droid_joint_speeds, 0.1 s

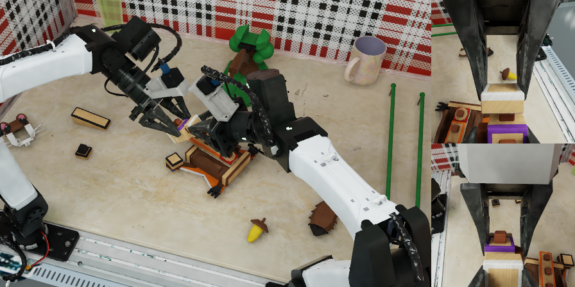R joints 40 63 53 -20 -32 -17, 200 -17 251, 21 87 -44, 97 -24 0, 30. L joints -30 87 74 -53 55 60, 212 22 228, -21 -82 -53, -97 24 1, 42. Camera -397 -216 952, 62 17 -77, 27 -96 0

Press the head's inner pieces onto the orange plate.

[-0.01, 0.00, 0.01, -0.01, -0.01, 0.00, 1.00, 0.00, 0.03, 0.03, -0.04, 0.01, 0.05, 1.00]
